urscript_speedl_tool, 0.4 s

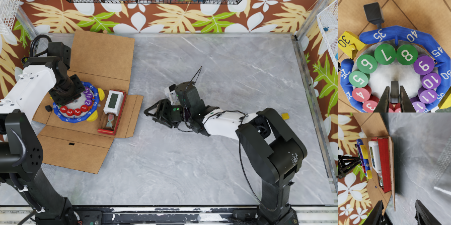R -60 799 351, -83 52 18, 51 85 -11, 47. L -333 773 404, -10 98 14, 82 0 57, 11. Camera 854, 0 91 41, 100 0 0

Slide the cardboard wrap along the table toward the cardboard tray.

speedl(in_tool([-0.008, -0.001, 0.055, 0.00, -0.02, -0.01]), a=5) # right
rq_move(125) # right
speedl(in_tool([0.001, -0.004, 0.015, 0.00, 0.00, -0.01]), a=5) # left
rq_move(255) # left
